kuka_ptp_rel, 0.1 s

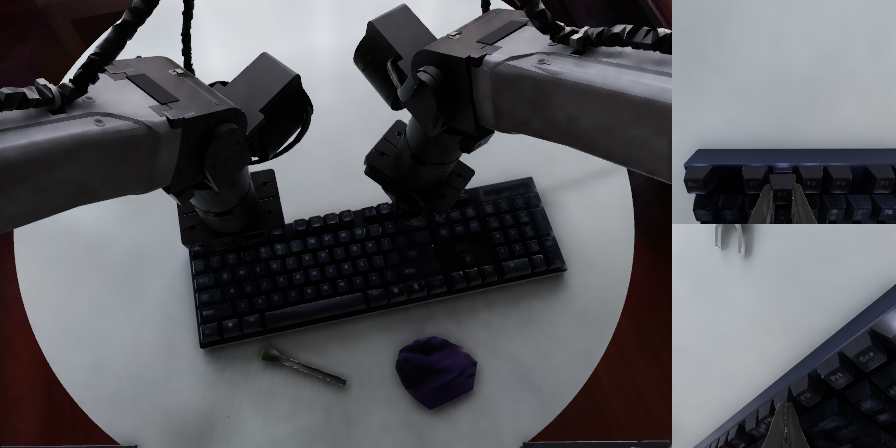R joints 34 114 81 -53 -3 72, 310 -86 42, 3 9 -100, -61 -79 -9, 2. L joints -40 107 71 -53 -3 -52, 266 101 43, 6 1 -100, 21 -98 0, 14. Camera 65 -1 555, 38 -1 -92, -1 -100 1

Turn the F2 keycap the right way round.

R: GRIP(2.0)
L: PTP_REL {A1 0.08, A2 -0.03, A3 -0.42, A4 0.58, A5 0.18, A6 0.08}
L: GRIP(7.6)
